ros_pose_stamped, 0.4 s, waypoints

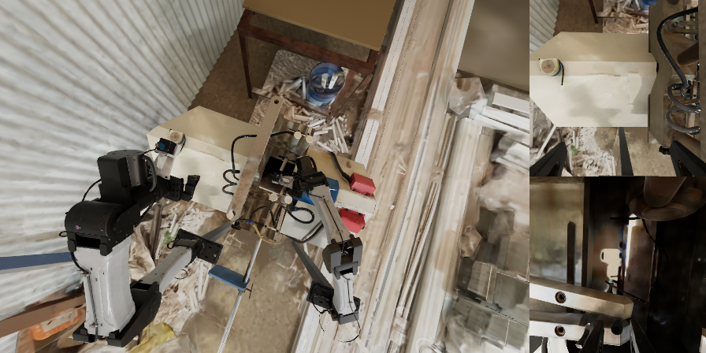R 384 24 -32, -17 32 -93, 99 7 -15, 24. L 276 358 303, 48 1 -88, 3 -100 0, 95. Camera 287 102 834, 12 5 -99, 35 -94 0
right_pose: {position: {x: 0.3839, y: 0.0243, z: -0.0321}, orientation: {x: -0.680, y: -0.709, z: -0.060, w: 0.174}}
right_gripper: {position: 0.0243}
left_pose: {position: {x: 0.2760, y: 0.3585, z: 0.3029}, orientation: {x: -0.969, y: -0.014, z: -0.245, w: 0.001}}
left_gripper: {position: 0.0946}

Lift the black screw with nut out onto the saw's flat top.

right_pose: {position: {x: 0.3816, y: 0.0252, z: -0.0368}, orientation: {x: -0.680, y: -0.708, z: -0.056, w: 0.181}}
right_gripper: {position: 0.0238}
